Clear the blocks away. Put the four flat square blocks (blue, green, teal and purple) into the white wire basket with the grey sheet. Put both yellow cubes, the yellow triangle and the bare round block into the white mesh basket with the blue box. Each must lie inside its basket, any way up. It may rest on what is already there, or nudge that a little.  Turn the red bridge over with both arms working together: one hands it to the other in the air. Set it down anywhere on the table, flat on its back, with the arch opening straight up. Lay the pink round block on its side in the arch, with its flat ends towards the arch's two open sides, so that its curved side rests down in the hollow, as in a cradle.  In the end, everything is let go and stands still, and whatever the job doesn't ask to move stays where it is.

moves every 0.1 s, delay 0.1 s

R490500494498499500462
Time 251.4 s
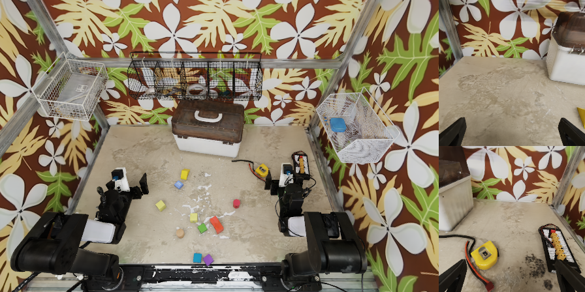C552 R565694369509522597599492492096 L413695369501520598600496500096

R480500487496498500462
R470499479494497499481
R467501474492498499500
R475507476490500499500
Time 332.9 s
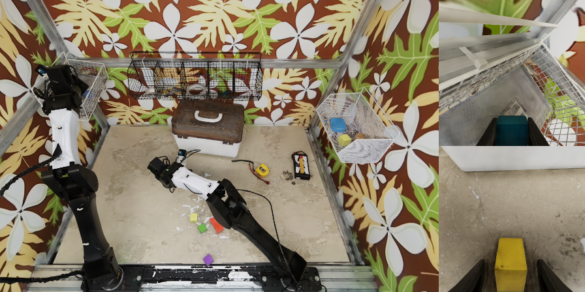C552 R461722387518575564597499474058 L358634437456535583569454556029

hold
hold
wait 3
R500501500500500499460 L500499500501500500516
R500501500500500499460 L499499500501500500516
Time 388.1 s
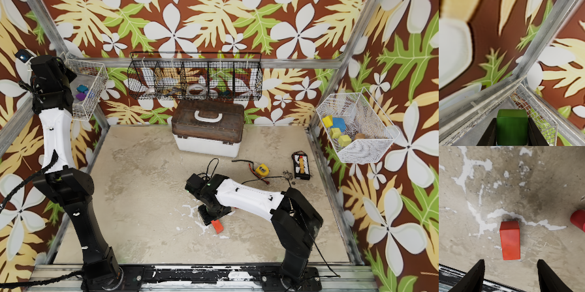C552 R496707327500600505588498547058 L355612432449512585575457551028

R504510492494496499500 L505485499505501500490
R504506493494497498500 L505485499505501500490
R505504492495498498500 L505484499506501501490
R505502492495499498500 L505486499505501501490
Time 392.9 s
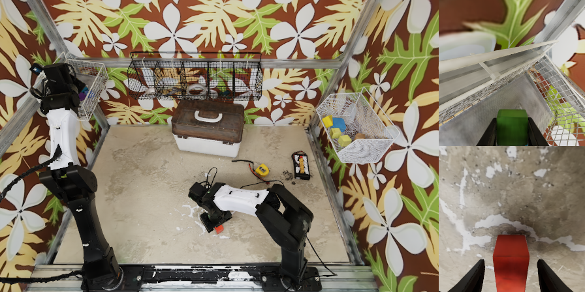C552 R497721325501600499585500552058 L355631434450533580567455560028

R501502500 L501510504
R502502500 L501510504
R502502500 L501510504
L501506504
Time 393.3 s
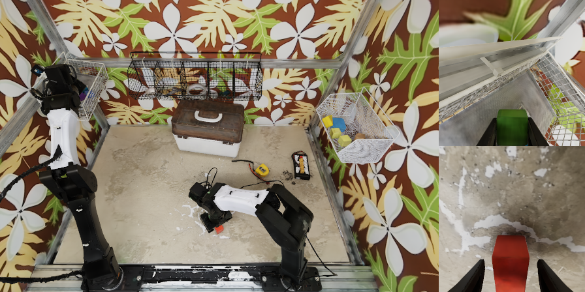C552 R497722325501600499585500553058 L355633435450534580566455560028

L501503503
L500502503
hold
L501498501
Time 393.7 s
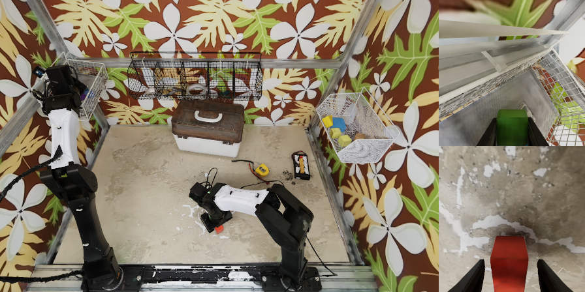C552 R497722325501600500585500553058 L355634435450536579565454561028

L501496500
L501495499
L500495499
L500495499
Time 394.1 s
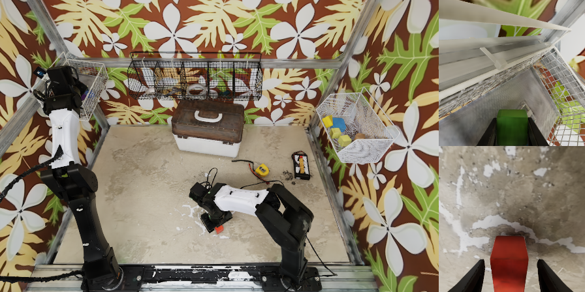C552 R498722325501600499585500553058 L355635435451536579565454561028

L500496499
L500496499
L500497499
L500496499
L500497499
L500497499
L500497499
L500497499
L500497499
L500497499
R500500500500500500460 L500497499500500500516
R500500500500500500460 L500497499500500500516
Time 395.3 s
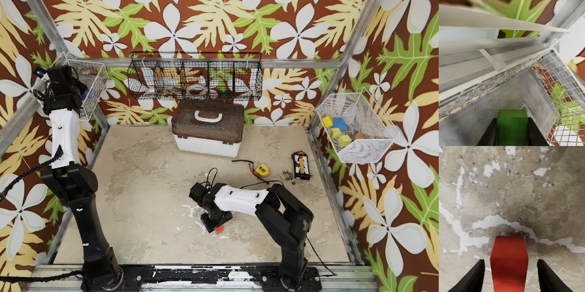C552 R498722325501600499585500553048 L355634436451535580565454561028

R500500500500500500462 L500501499499500500515
R500500500500500500472 L499512501497500499500
R500500500500500500472 L499516502496500499500
R500500500500500500472 L499513502497500499500
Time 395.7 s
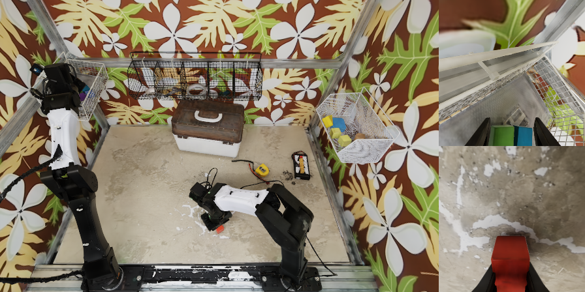C552 R497722325501600499585500553029 L356632435450533580565453560043

R499495500499501502490 L500489499502501503500
R499491500499501504490 L501472497506501506500
R499487500498502506490 L502457495510501509500
R499482499498502508490 L502443493514502511500
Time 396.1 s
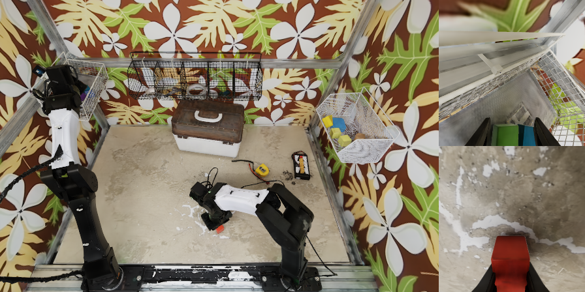C552 R498722325499600498585501552029 L355633436450534580566455560043

R498482499499501508490 L502442491514501510500
R498479498499501509490 L504434486515501511500
R498478497498501510490 L505428483517501512500
R498480498498501509490 L505430482516501511500
